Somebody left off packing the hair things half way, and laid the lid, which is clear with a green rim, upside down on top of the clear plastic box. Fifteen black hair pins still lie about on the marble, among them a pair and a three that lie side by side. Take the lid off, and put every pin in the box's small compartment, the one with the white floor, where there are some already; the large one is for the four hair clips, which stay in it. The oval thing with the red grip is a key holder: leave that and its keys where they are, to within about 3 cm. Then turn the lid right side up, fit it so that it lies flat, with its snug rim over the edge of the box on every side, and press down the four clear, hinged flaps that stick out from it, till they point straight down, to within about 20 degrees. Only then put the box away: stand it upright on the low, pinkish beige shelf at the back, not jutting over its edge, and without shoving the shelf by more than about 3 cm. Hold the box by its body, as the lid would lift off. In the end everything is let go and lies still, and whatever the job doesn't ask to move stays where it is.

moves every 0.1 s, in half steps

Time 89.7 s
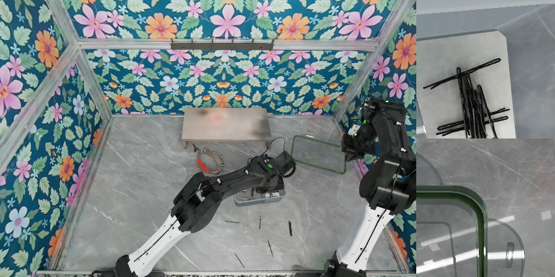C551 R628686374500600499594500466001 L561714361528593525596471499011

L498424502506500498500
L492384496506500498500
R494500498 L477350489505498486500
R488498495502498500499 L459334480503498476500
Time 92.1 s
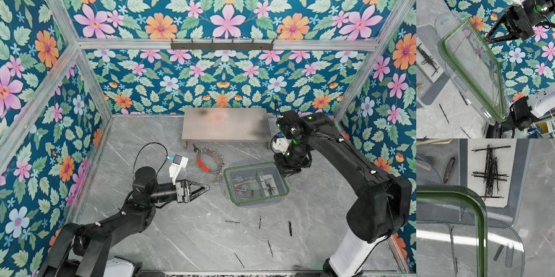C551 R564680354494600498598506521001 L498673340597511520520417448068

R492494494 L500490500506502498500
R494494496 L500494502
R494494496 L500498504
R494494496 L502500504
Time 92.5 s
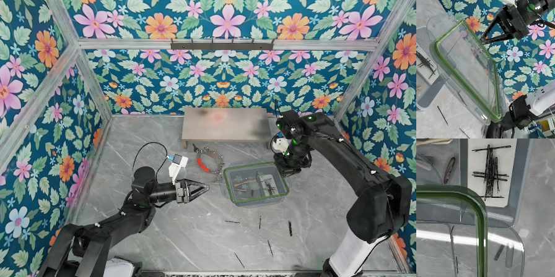C551 R564680354494600498598507521001 L498672340598510519519418445068

R494494496
R494496496
R496500498
hold
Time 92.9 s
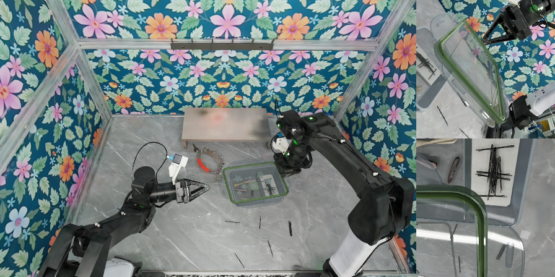C551 R563679353493600499598507521001 L498672340598510519519419445068

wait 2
L500504502
L500504502
L500504502
L500504502
L500504502
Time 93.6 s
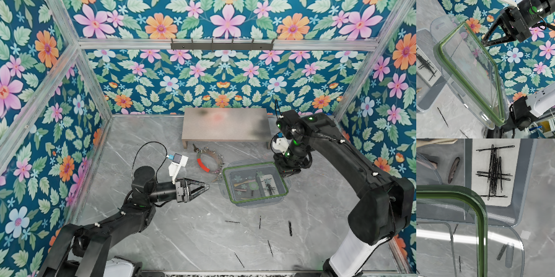C551 R563680354492600499598508521001 L498671341598510520519419445068

L500504500
hold
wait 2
L510506501482498497500
L522510503466496494500
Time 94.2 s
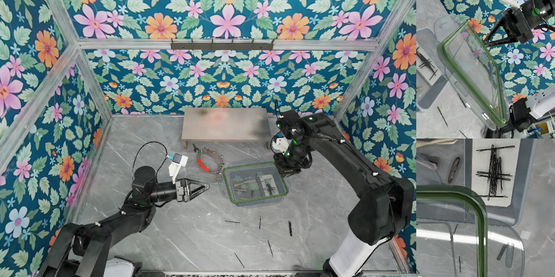C551 R563680354492600499598508521001 L499672341597510520520416450068

L536514504439494489500
L546510507419492481500
L553502513419490479500
L559498517427488480500
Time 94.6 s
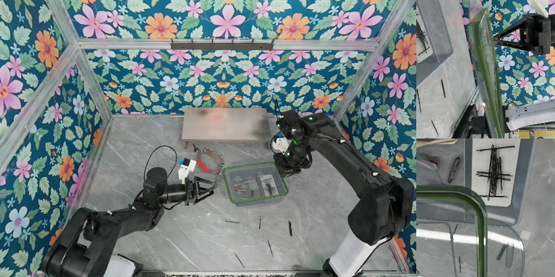C551 R563680354492600499598508521001 L507677341598513518516402487068

L553490519455490485500
L543486518477492489500
L533482516492492492500
L529484514500494492500
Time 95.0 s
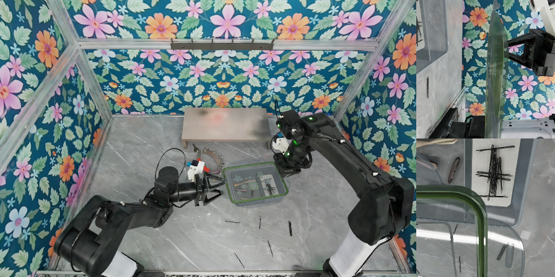C551 R563680354492600499598508521001 L514678343597513519512401504068

L520486507504496494500
L512486507506498494500
L506484504506500494500
L504484502506500494500
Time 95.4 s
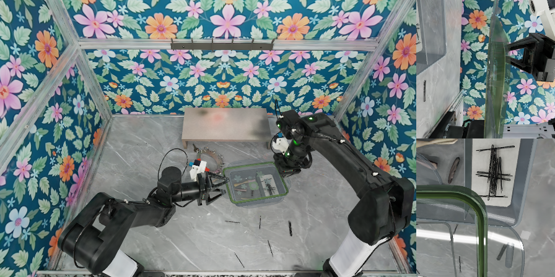C551 R563680354492600499598508521001 L515678344597512520512401505068

L504486500506500496500
L504486500506500496500
L504488498506502496500
L502490498506502496500
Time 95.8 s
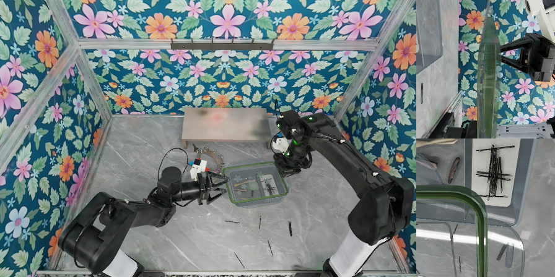C551 R563680354492600499598508521001 L515677344597511521510401503068

L502492500
L500498498
hold
L500504498
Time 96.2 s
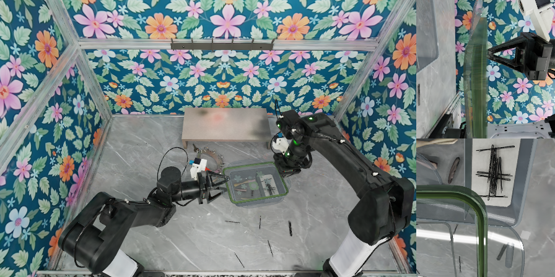C551 R563680354492600499598508521001 L516676344597509521509400501068

L500504498
L500504498
hold
hold
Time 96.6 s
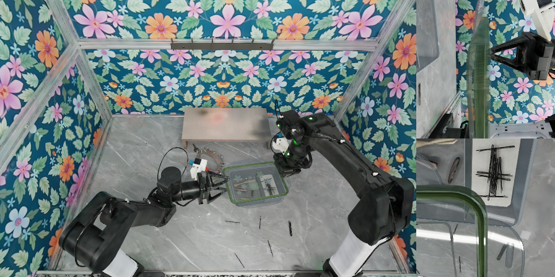C551 R563680354492600499598508521001 L516676344597509520509400502068

hold
L500502498498500502460
L500502500500500502460
L500502500500500502460
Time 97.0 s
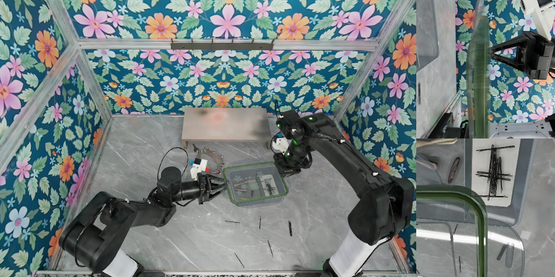C551 R563680354492600499598508521001 L516676344598509520509400502026

L500502500500500502469
L500502500500500502478
L500500500500500500489
L500500500498500500489
L500500500500500500489
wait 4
R500500500500500500521
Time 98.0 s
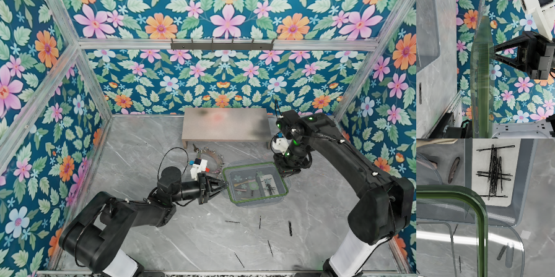C551 R563680354492600499598508520004 L516676344597510520510401502011

R500500500500500500521
R500500500500500500515
L500494500
L500494500
L500494500
R500484500 L500494500
R500470500 L500494500
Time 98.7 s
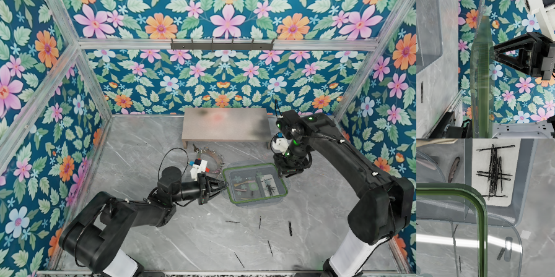C551 R563679354492600498598508520021 L516677344597511520511401503011

R503442490 L500494500
R505418478 L500494500
R515430443506504500500 L500494500
R525452413510506499500 L500494500
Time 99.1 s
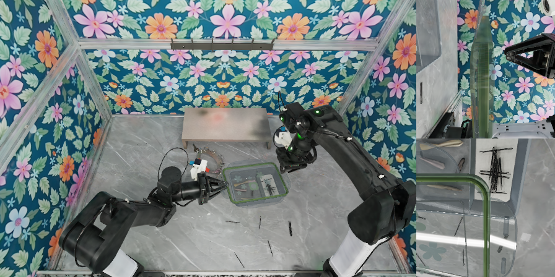C551 R564672351492600500598508520021 L516677344597510520510401502011

R535478378528512498500 L492496506500496500490
R539488370546518499500 L483498511500492500490
R539498378566524498512 L461498524500482500490
R538502398578530498512 L440498537500472500490
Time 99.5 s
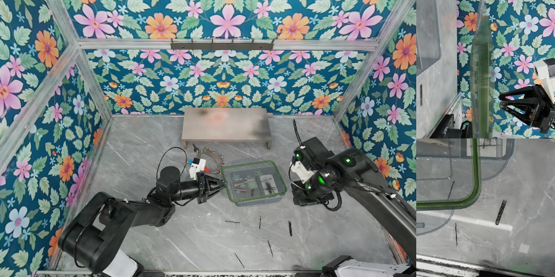C551 R569673325494598519598503518029 L513676345597510523510400502011

R532522434578534500506 L411500553500460500490
R530538460574540500500 L396502562498452500490
R524566499576548502500 L386504570496448500490
R517588523580552505500 L384504570496446500490
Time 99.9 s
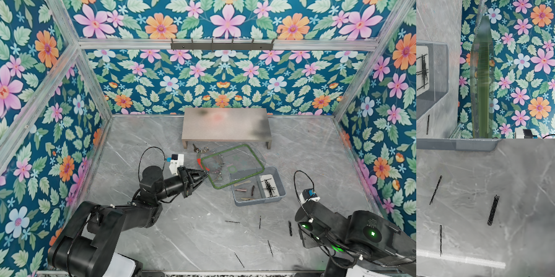C551 R572685311499588548599494515032 L497675356589509545509400503011

R516598541580554511500 L384504570496446500490
R507592546581550519500 L384506566496446500490
R495584546565540526500 L397508558494452500490
R488584539548528529500 L407510551494456500490
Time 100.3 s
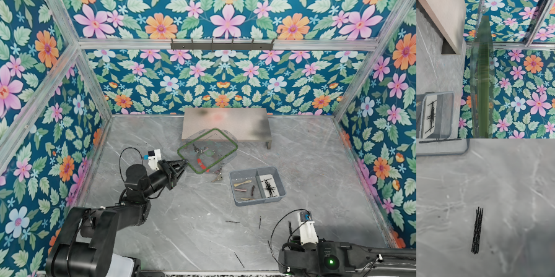C551 R576707313511572569599487498032 L480675366574509567508400505011

R486560531534520528500 L432508534494468498490
R476536527526512528500 L450508525494476498490
R469504524523508525500 L471508514496484498490
R475490523519504519500 L481508509496490498490
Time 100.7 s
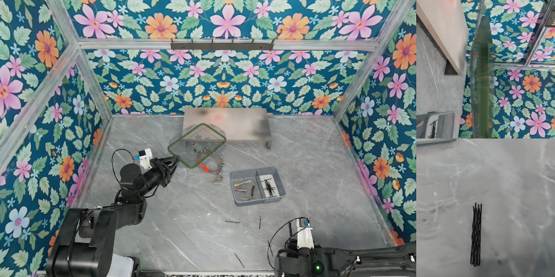C551 R575716315511569572599494491032 L474675370567509573508400506011

R485484519517504513500 L486508505496492498490
R495484518516504507500 L488508505496492498490
R501484516516502503500 L488510505496492500490
R503484514516502501500 L488510503496494500490
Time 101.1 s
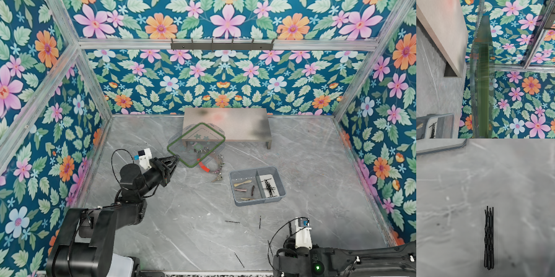C551 R573716316508567574600498491032 L474675370566509574507400506011

R503486512514502501500 L490510503496494500490
R503488510510502501500 L494508502
R502492506 L498508500
R502496502 L500508498
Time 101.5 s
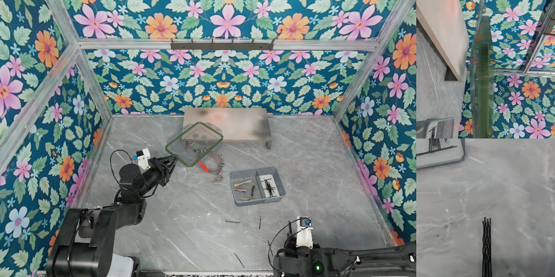C551 R574714317509563577599499489032 L472675371564510576507400507011

L502506496
L502506498
L502504498
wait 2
R502502504486500501500
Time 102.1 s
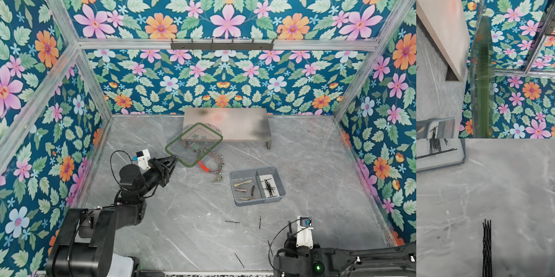C551 R574714317509563577599499489032 L472676370564510576507400507011

R501500512474500503500
R499502516454498505500
R485506513436488506500
R469506510425480508500
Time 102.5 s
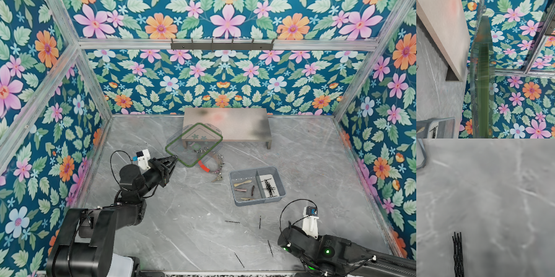C551 R581714321518576562597497476032 L472676370564510576507401507011

R453504509421472516500
R447510511421468522500
R449516509422470528500
R453526509444472527500
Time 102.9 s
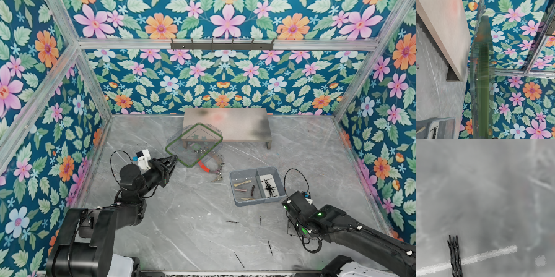C551 R580716323515595527597491479032 L472676370564510576507401508011

R454534507464476526500
R458528508485478523500
R461522516497484520500
R467512518501490518500
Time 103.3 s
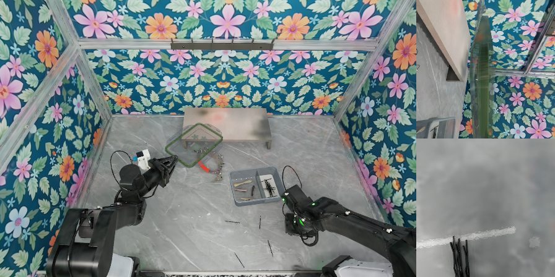C551 R578720323510598518599492486032 L472676370564510576507401508011

R469510512501492516500
R474510505499494514500
R476510503497494514500
R478510501495494514500
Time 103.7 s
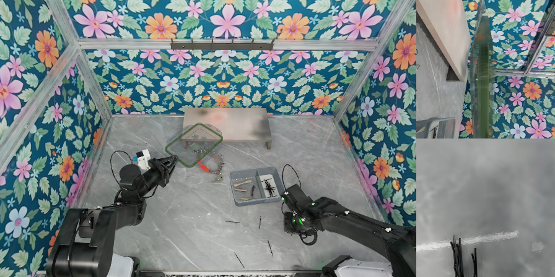C551 R577721325508598519599494487032 L472676370564510576507401508011

R480510499495494514500
R480510497495494512500
R482510495495496510500
R484508493495496510500
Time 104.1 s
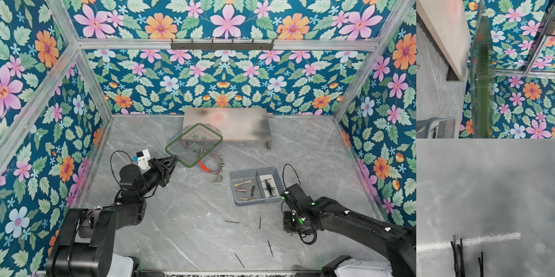C551 R576721325506598520599496488032 L472676370564510576507401508011

R486508493494496508500
R486508491494496508500
R486508491494496508468
R486508491494496508468
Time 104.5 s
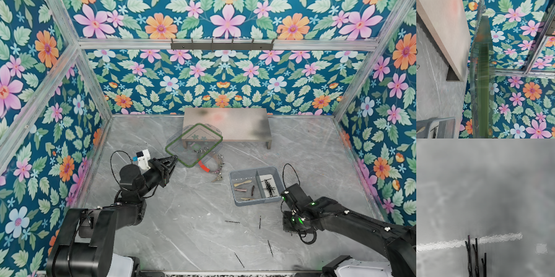C551 R576721326505598520599497488007 L472676370564510576507401508011

R491508489494496506487
R491508489494496506500
R492508492494496506500
R494508492494498504500
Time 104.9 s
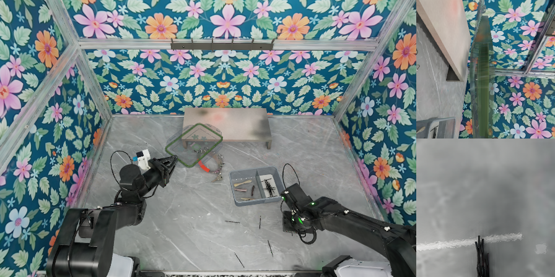C551 R576721326505598520599497488000 L472676370564510576507401508011

R493494490496496504500
R493482488494498506500
R491444485496492506500
R489406485498486506500
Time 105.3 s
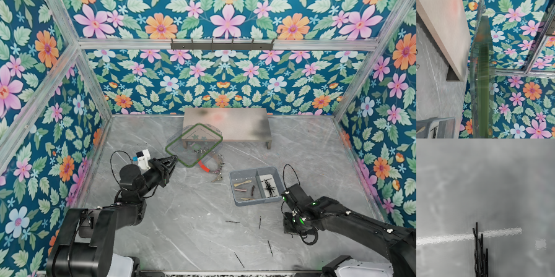C551 R576718323504598517599498489000 L472676370564510576507401508011

R477362509506476506500
R469340524508468508500
R456356542506462506500
R447378551502458504500
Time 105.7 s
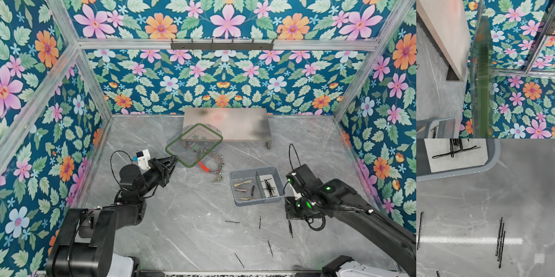C551 R570696331497597524600503502000 L472676370564510576507401508011

R430412574502456502500
R413430593504452504500
R410444599508458506500
R412448597510464509500
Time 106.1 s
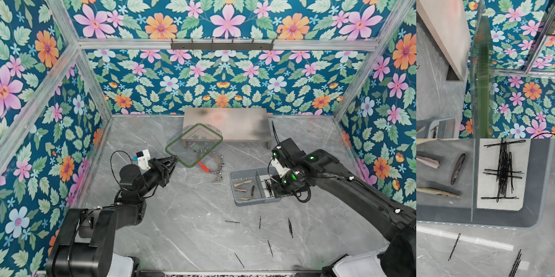C551 R558688346492597521598503522000 L472676370564510576507401508011

R432456572510474509500
R447460551510480507500
R469468524508488506500
R479470513508492504500
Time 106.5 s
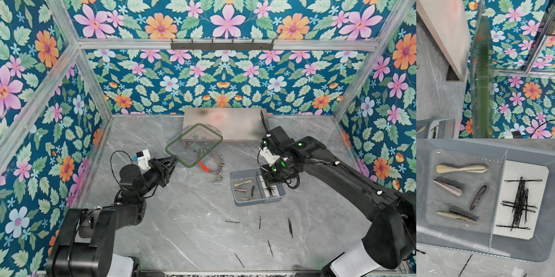C551 R552686353489597522595504530000 L472676370564510576507401508011

R486474507506494504500
R485474509506496504500
R485474509508496506500
R485474511508496506500
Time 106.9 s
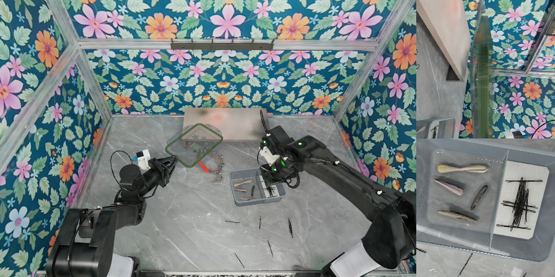C551 R552685353489597522595504531000 L472676370564510576507401508011

R488478507506496504500
R492482508506498504500
R496490502
hold
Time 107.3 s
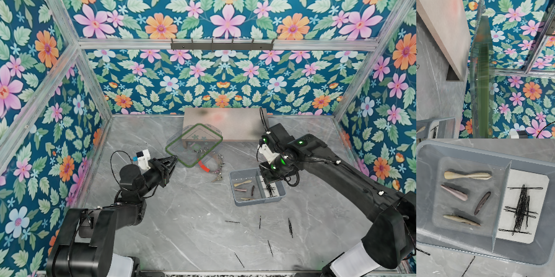C551 R551683354488596524595504532000 L472676370564510576507401508011

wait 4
R509502490500502500529
R515508481498506500529
R539528454488520497519
R558544435482532495500
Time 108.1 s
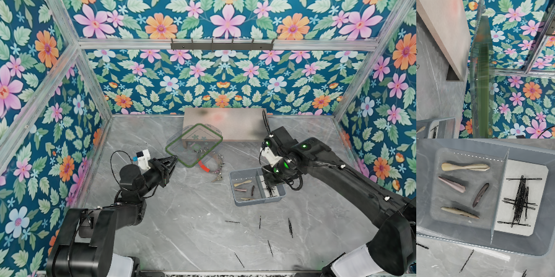C551 R553684350488597523595505529028 L472676370564510576507401508011

R577556416472552492500
R588560405467564490500
R590574403465570490500
R588588403463570490500
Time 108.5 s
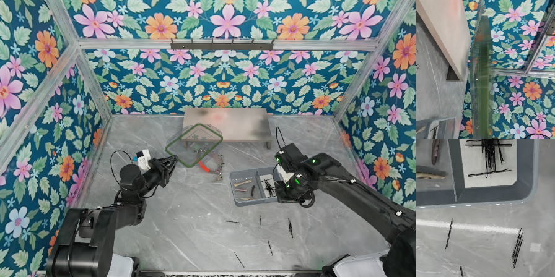C551 R565693336496599511600504503028 L472676370564510576507401508011

R573600418471554490500
R556604435480538493500
R534582460490522497500
R521560481498514500500
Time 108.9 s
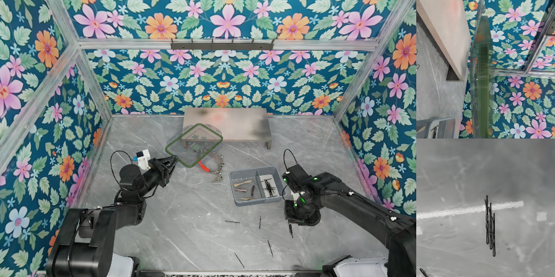C551 R574708324501600499599499486028 L472676370564510576507401508011

R508530500504510502500
R506518504502508500500
R506510500500508500500
R508510494496508498500
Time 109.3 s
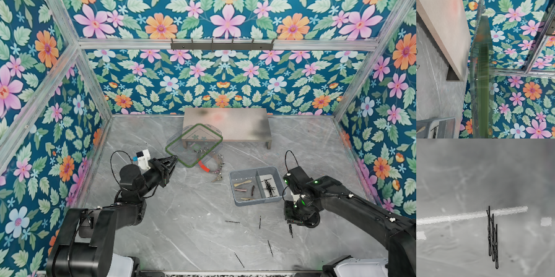C551 R574710325499600503599501485028 L472676370564510576507401508011

R509510490494508498500
R511510491494508498500
R509510490494506498500
R507508490494504498500
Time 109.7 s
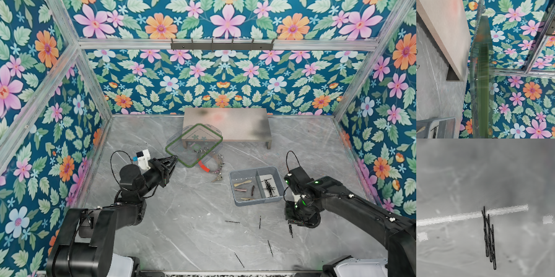C551 R574710325500600502598501483028 L472676370564510576507401508011

R502506494
R502504494
R502504496
R502502496
